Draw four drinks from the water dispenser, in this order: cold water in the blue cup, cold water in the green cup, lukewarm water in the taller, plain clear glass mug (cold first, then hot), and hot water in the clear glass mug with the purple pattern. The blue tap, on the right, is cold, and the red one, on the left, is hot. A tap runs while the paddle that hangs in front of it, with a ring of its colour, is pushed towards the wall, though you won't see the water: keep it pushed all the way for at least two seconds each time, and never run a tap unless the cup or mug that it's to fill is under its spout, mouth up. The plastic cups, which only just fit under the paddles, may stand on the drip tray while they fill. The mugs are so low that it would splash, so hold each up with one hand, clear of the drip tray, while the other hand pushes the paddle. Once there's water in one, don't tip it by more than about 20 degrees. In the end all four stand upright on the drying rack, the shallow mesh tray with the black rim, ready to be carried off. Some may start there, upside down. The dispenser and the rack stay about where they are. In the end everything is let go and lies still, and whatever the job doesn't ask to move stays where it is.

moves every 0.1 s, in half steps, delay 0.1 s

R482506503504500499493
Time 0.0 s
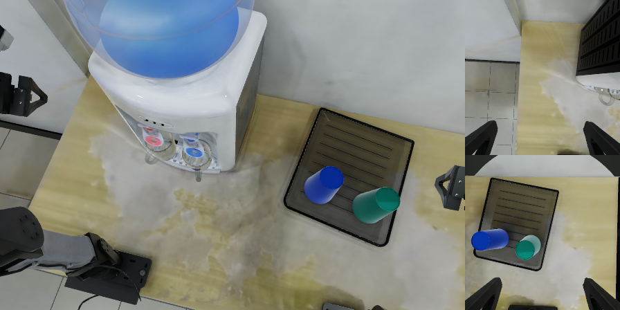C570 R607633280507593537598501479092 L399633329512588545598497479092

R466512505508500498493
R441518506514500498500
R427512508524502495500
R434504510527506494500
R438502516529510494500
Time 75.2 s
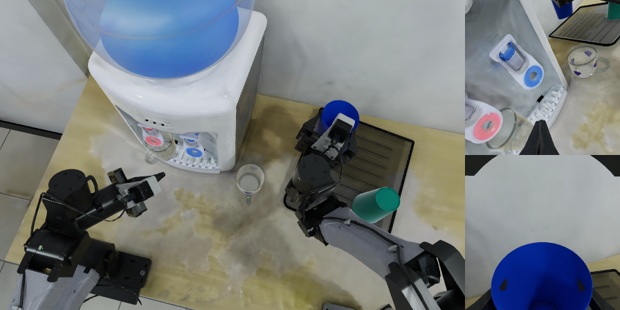C570 R566660327551511585585505448075 L464664300576535555538545419000

R556550551495504495490 L501494502
R534534538 L501494502
R526538534497500497490 L502494499
R523548531497500497490 L500494500
R516566529 L500494500
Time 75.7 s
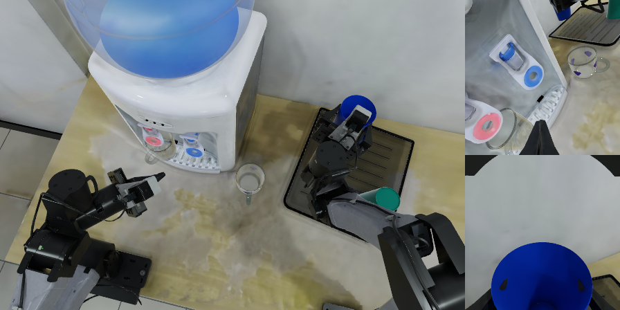C570 R578667334557511581581504442075 L464664300576535555538545419000

R512572520493498498490 L500494500
R499560511495496497490 L502494499
R494550508498494499490 L502494499
R493546506 L501494502
R495542504496494499490 L501494502
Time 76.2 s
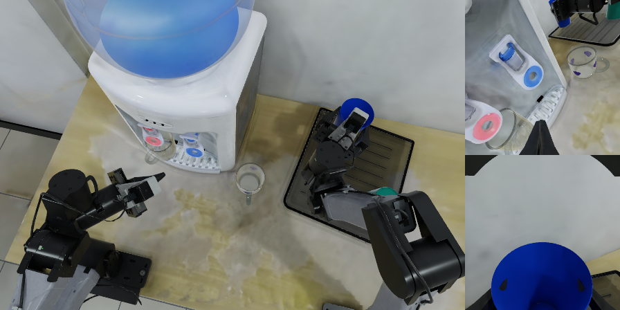C570 R580676337558511581581503441075 L464664300576535555538545419000

R495542504495496497490 L501494502
R496540501495496497490 L501494502
R496546501493496498490 L501494502
R496542501493496498490 L501494502
R496540501493496498490 L501494502
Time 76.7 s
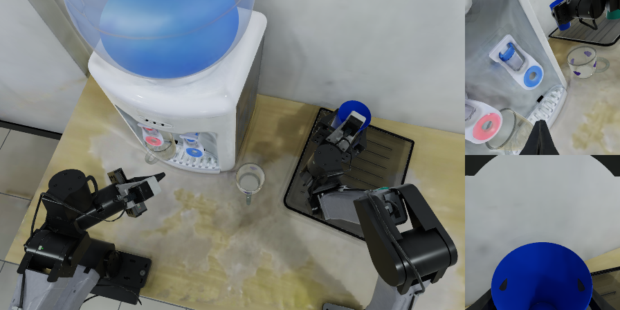C570 R580678337558510581581504441075 L464664300576535555538545419000

R496544501493496498490 L501494502
R496544501491496498490 L501494502
R496538501491496498490 L501494502
R496532501493496498490 L501494502
R496530501493496498490 L502494501
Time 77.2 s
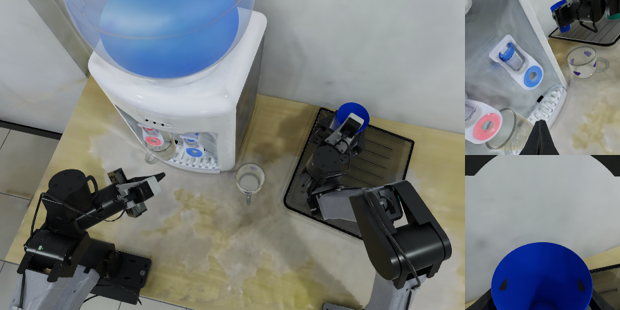C570 R580681337558510581581504441075 L464664300576535555538545419000

R496530501491496498490 L501494502
R496530501491496498490 L501494502
R496530501491496498490 L501494502
R496530501491496498490 L501494502
R496530501491496498490 L501494502
R496530501491496498490 L501494502
R496530499491496498490 L501494502
R498524499493498498490 L501494502
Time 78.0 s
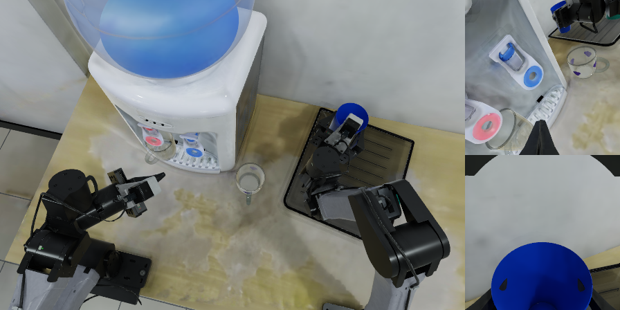C570 R580682337557511581582503442075 L464664300576535555538545419000

R499516498 L501494502
R499512498 L501494502
R499508498 L501494502
R499508498 L501494502
R499508498 L501494502
R499508498 L499494502
R499508498 L501494502
R499508498 L501494502
R499508498 L499494502
R499508498 L501494502
R499508498 L501494502
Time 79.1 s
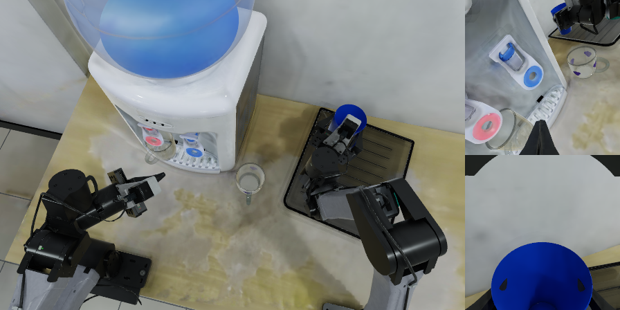C570 R580683337557511581582502443075 L464664300576535555538545419000

R499506498 L501494502
R499504498 L499494502
L501494502
L501494502
R499504498498500499518 L499494502
R499502498498500499518 L499494502
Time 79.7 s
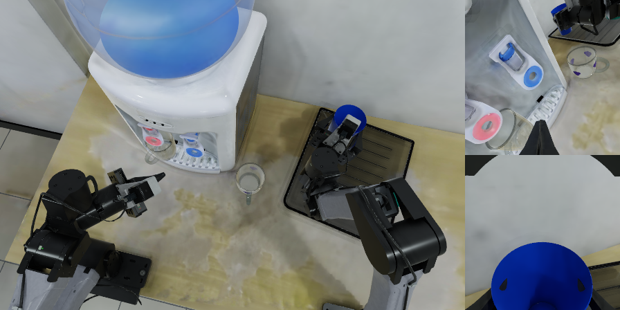C570 R580684337557511581582502443077 L464664300576535555538545419000

R499504498498500501514 L501494502
L501494502
L501494502
L501494502
L499494502
L499494502
R489500484 L501494502
R479496469 L501494502
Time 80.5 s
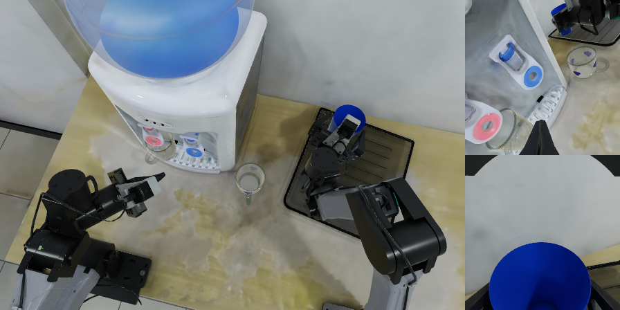C570 R580684337557512581582501442091 L464664300576535555538545419000

R469492450 L499494502
R458480439 L501494502
R457462429502502501500 L501494502
R461448422502502499500 L501494502
R479452440 L501494502
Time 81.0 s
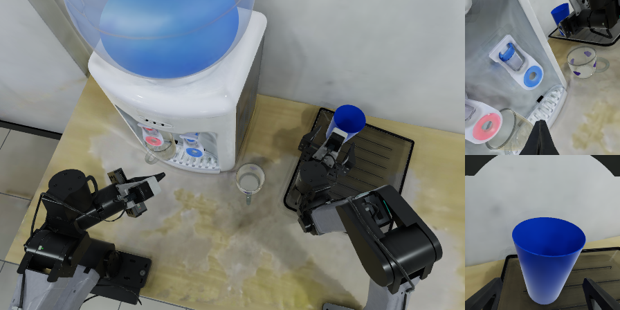C570 R572687328553516583585496447091 L464664300576535555538545419000

R496464457490502493500 L499494502
R510476468477498486500 L499494502
R515480467465492479500 L501494502
R512482470460486476500 L501494502
R509492473453480472500 L499494502
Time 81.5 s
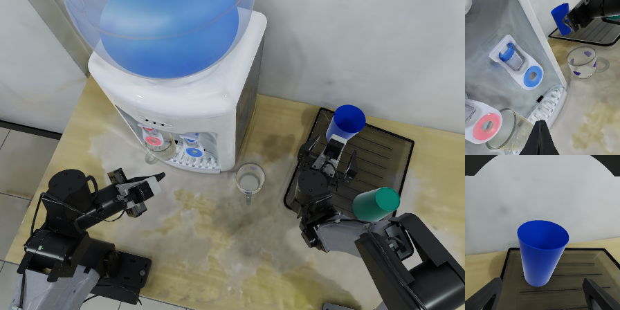C570 R571680320551521583586487451091 L464664300576535555538545419000

R511502472450480469500 L501494502
R510506470448478469500 L501494502
R510506468445478468500 L499494502
R512506468445478468500 L499494502
R512500470448478469500 L501494502
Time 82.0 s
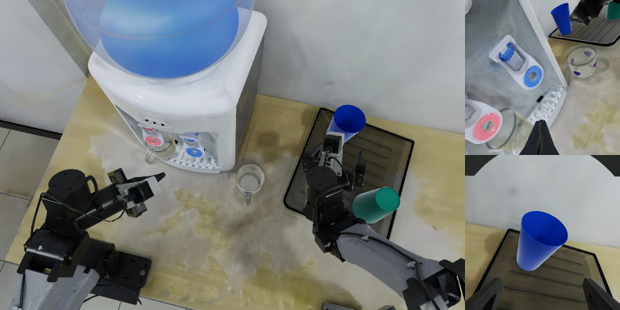C570 R573678315544539581587459472091 L464664300576535555538545419000

R509494474450478471500 L501494502
R507486475453476472500 L499494502
R507482475453476472500 L499494502
R509482473454476471500 L501494502
R509480473454476469500 L501494502
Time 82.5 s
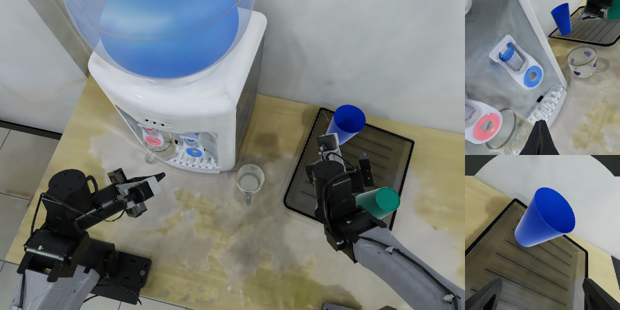C570 R575677311542554573582442496091 L464664300576535555538545419000

R510480470454476469500 L501494502
R512478468454478471500 L501494502
R514476467454478471500 L499494502
R515476465454478471500 L499494502
R515476465454476471500 L501494502
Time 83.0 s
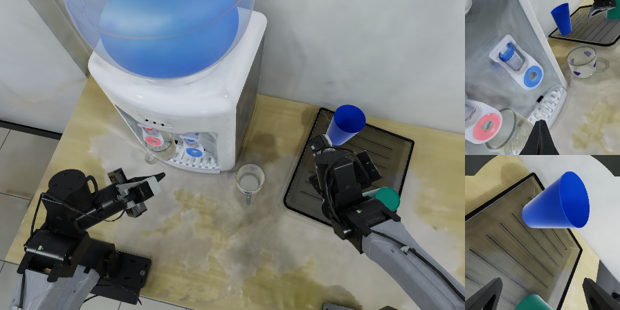C570 R576675308542567561570433526091 L464664300576535555538545419000

R516478462454476471500 L501494502
R516480462453476472500 L499494502
R516484462452478470500 L501494502
R516488462450478471500 L501494502
R518494460448476469500 L499494502
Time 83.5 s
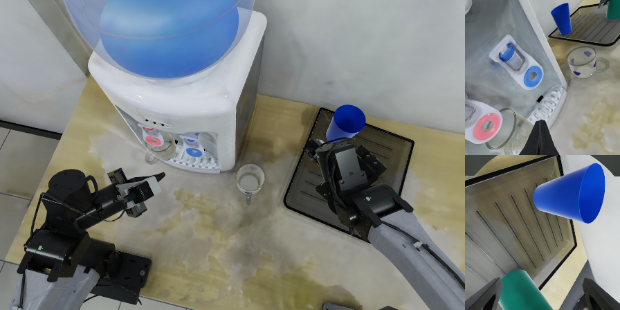C570 R577670304546576546553435554091 L464664300576535555538545419000

R519492457448476469500 L499494502
R519490457448476469500 L499494502
R517488458448476469500 L501494502
R517486456448476469500 L501494502
R518486453447476467500 L501494502
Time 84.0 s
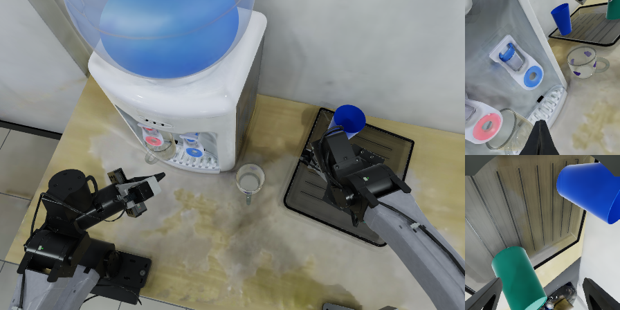C570 R578669301552580530536447577091 L464664300576535555538545419000

R520484453447474467500 L501496502
R520482455446474465500 L501496502
R520478455446472463500 L499496502
R520474455446472463500 L499496502
R522472454448472463500 L501496502
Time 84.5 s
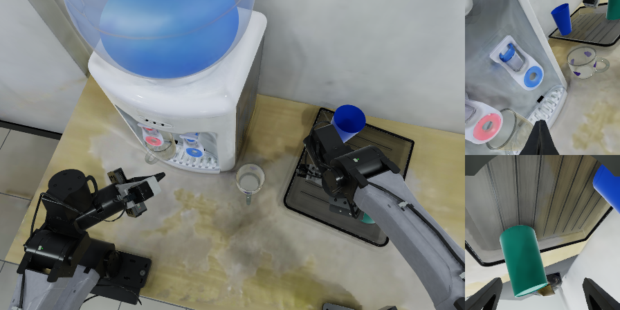C570 R579669297560579515519468593091 L464664300576535555538545419000

R523470456448472463500 L501496502
R523470458453474466500 L501496502
R523470462455476467500 L501496502
R526474468462478469500 L499496502
R528478473467480472500 L499496502
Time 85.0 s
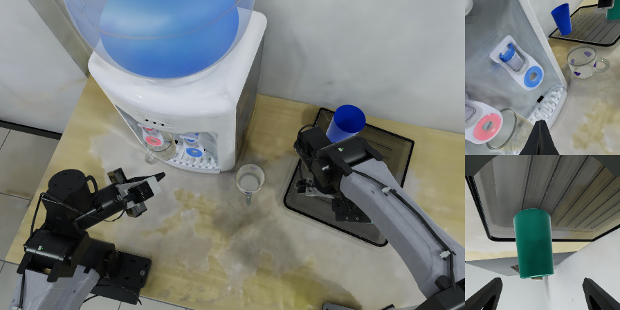C570 R579668294568573504506489599091 L464664300576535555538545419000

R529482479474482476500 L501496502
R529486485481486478500 L501496502
R530490487484488482500 L499496502
R527490486485490483500 L501496502
R523490485487490483500 L501496502
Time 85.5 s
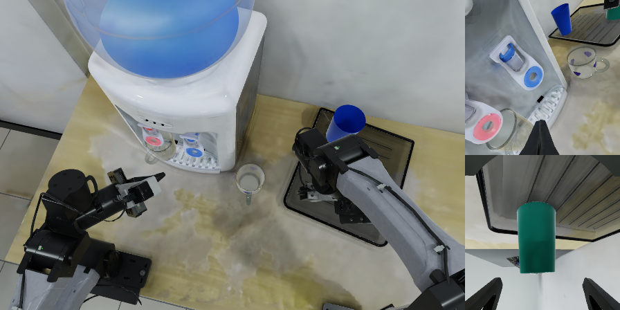C570 R580668293571571503500495600091 L464664300576535555538545419000

R521488488489492484500 L499496502
R521488488489494484500 L501496502
R520488488490494486500 L501496502
R520488488490494486500 L499496502
R520488488490494486500 L499496502
R520488488490494486500 L501496502
R520488488490494486500 L501496502
R520490488490494486500 L501496502
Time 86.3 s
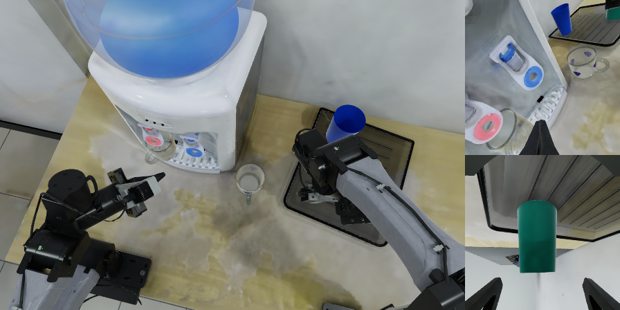C570 R580668293572570504499495600091 L464664300576535555538545419000

R515492487491496490500 L501496502
R511494488492498494500 L499496502
R508496491495498495500 L499496502
R506496492495500495500 L501496502
R506496492 L501496502
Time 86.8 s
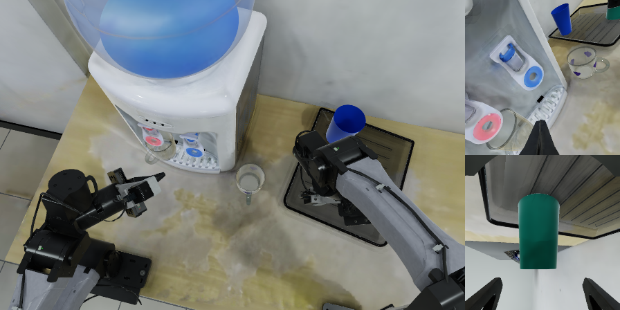C570 R582667293574567504497498600091 L464664300576535555538545419000

R506496492 L501496502
R504496493 L499496502
R505498495 L499496502
R505498495 L501496502
R505496495 L501496502
R505496495 L501496502
R505496495 L501496502
R505496495 L499496502
R505496495 L499496502
R503498495 L501496502
R503498497 L501496502
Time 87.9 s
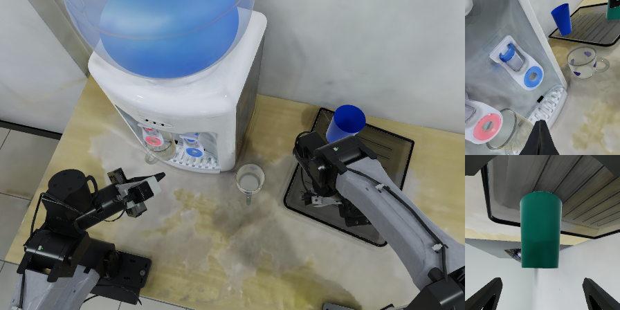C570 R582667292575566503497500600091 L464664300576535555538545419000

L501496502
L501496502
L499496502
L499496502
R512512499 L501496502
R522522498 L501496502
R531534500 L499496502
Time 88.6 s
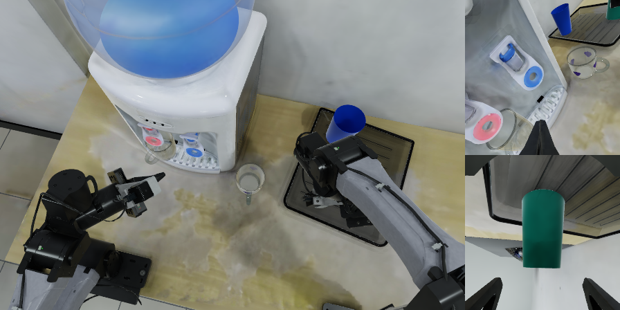C570 R584668291576565501498502600091 L464664300576535555538545419000

R529536508507498504500 L501496502
R526536518512496505500 L501496502
R521530521516494506500 L501496502
R511516524518494505500 L499496502
R508510527519494507500 L499496502
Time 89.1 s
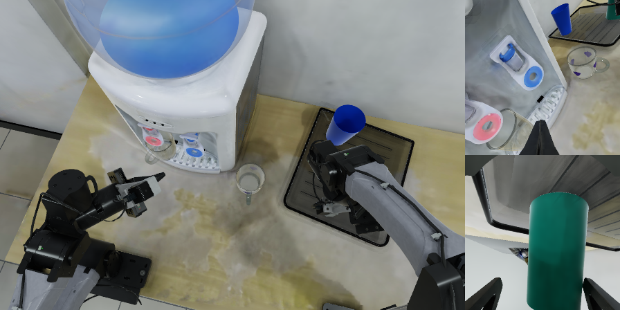C570 R592677289577563496499508600091 L464664300576535555538545419000

R506506527519496507500 L501496502
R508506523516496506500 L501496502
R506506521516496506500 L501496502
R504502520516496504500 L501496502
R504502520516496504500 L501496502
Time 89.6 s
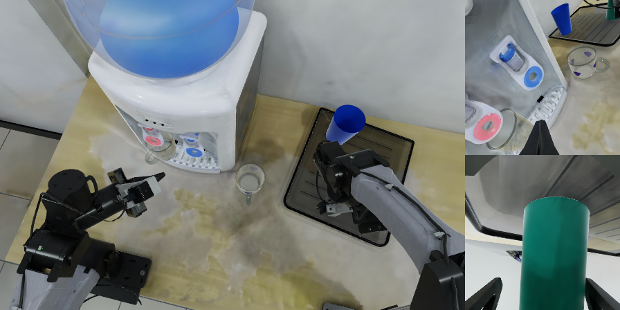C570 R594680290577564497498507600091 L464664300576535555538545419000

R504502520518496503500 L499496502
R505502519516498506500 L499496502
R501498518516498506500 L501496502
R498492521518498505500 L501496502
R495490518516496504500 L501496502
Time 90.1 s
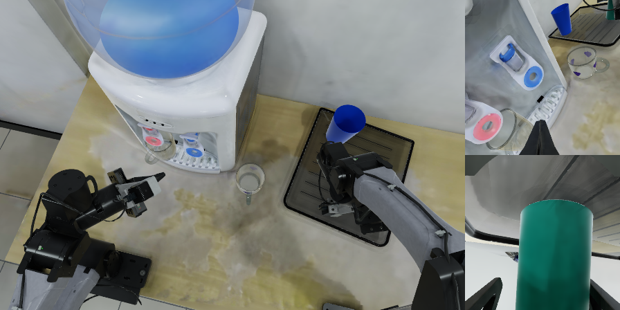C570 R595682290576564497498507600091 L464664300576535555538545419000

R494490516516498504500 L501496502
R494490516516498504500 L499496502
R494490516516498504500 L499496502
R494490516516498504500 L501496502
R494490516516498504500 L501496502
R494490516516498504500 L501496502
R496492514513498502500 L501496502
R497496511509498502500 L499496502
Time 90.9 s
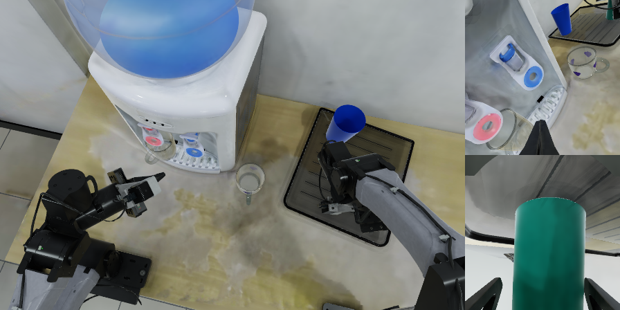C570 R595681291576565501498501600091 L464664300576535555538545419000

R498500507 L499496502
R497500505 L501496502
L501496502
L501496502
L499496502
L499496502
L501496502
hold
L499496502
L499496502
L499496502
L501496502
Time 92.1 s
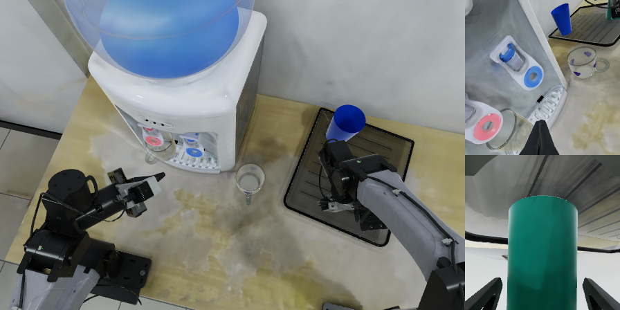C570 R595680292576566502497500600091 L464664300576535555538545419000

L501496502
hold
R500500500500500500460
R500500500500500500460
R500500500500500500470
R499500498500500500478
R500500500500500500478
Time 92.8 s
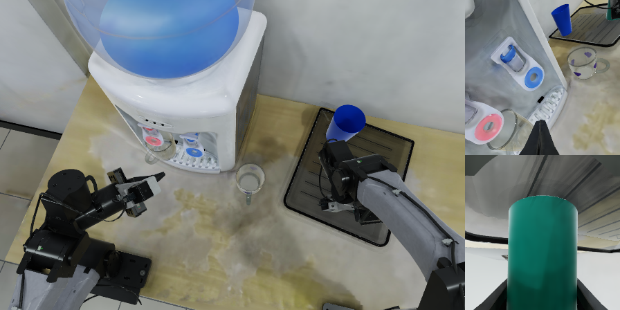C570 R595680292575566502497500600064 L464664300576534555538545419000

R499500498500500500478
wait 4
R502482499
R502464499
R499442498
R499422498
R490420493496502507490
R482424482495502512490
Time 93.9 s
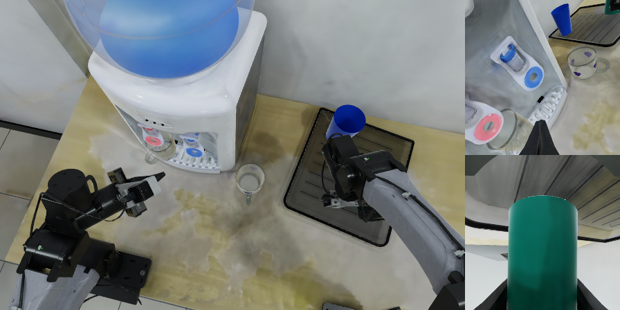C570 R595673293575566505497496600064 L464664300576535555538545419000

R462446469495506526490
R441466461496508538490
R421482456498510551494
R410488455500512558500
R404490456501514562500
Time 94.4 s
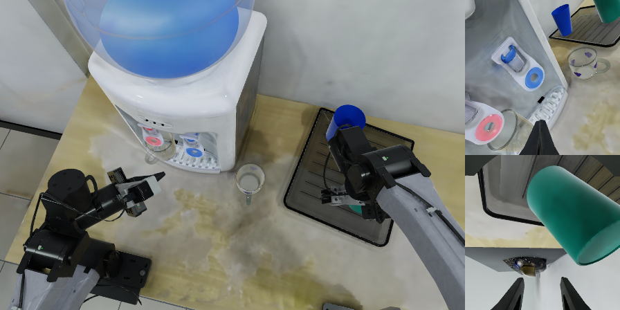C570 R589663290564577507499492600042 L464664300576534555538545419000

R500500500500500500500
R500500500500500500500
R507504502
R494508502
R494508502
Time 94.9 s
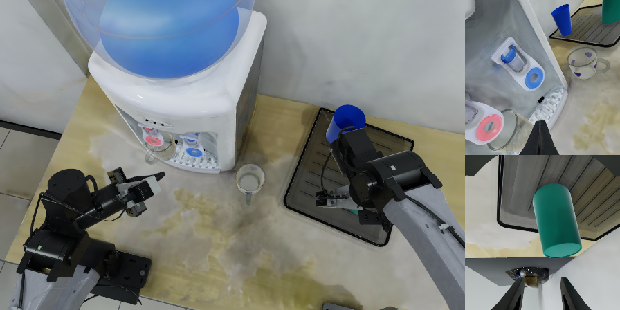C570 R585661288557582509501489599042 L464664300576534555538545419000

R494508502
R496508501
R496508501
R496508501
R494508502
R499508511495498497540
R503508518491494492540
R509510531487490483530
R514506544485486475510
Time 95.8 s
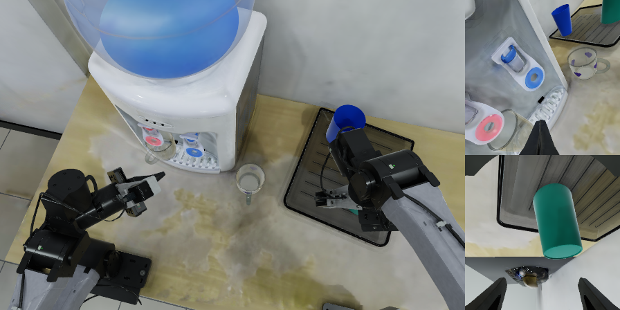C570 R585663289559580507499492600086 L464664300576534555538545419000

R516502548489484474505
R516500543489484474500
R515512531493488481500
R512526528496492487500
R508540521498494492500
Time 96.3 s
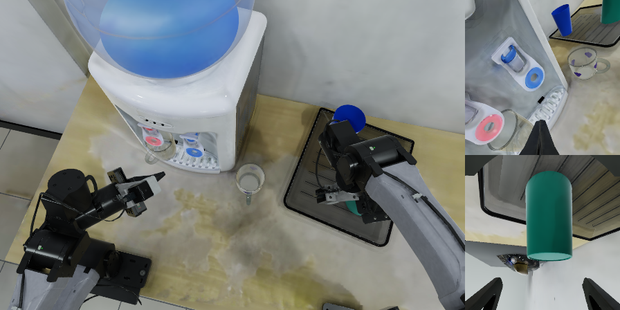C570 R587664295568573507491499600091 L464664300576534555538545419000

R508554512496496495500
R507562510496498495500
R508558512
R508546512
R508540512
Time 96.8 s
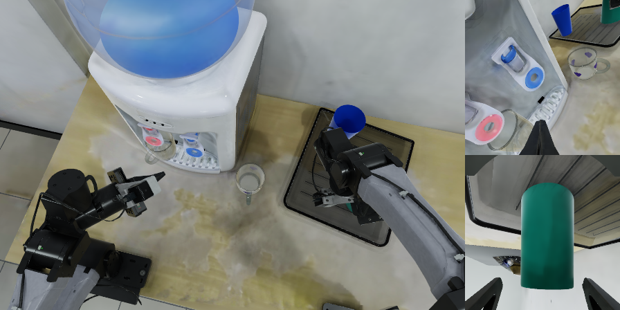C570 R588673296569572508489500599091 L464664300576534555538545419000

R507536510
R507536509
R506534507
R506530507
R508528506
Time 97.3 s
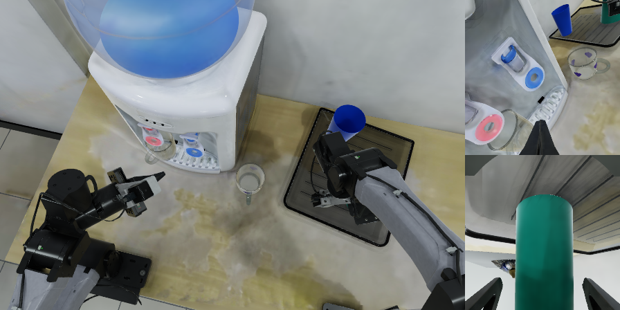C570 R588678296569572509489499599091 L464664300576534555538545419000

R507530504
R507530504
R507524504
R505518505
R507514502
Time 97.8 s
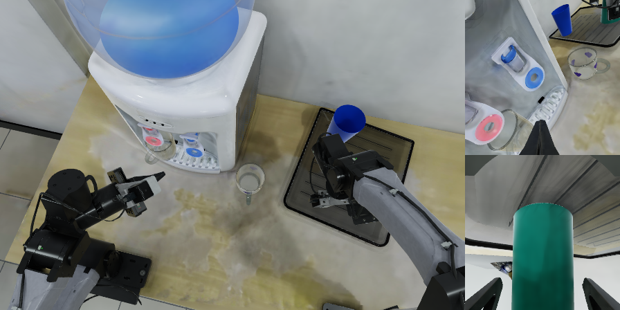C570 R588680297569572509489499599091 L464664300576534555538545419000

R506514500
R506514500
R506514500495500497500
R506512500495500497500
R506512500495500497500
R506512500495502497500
R506512500
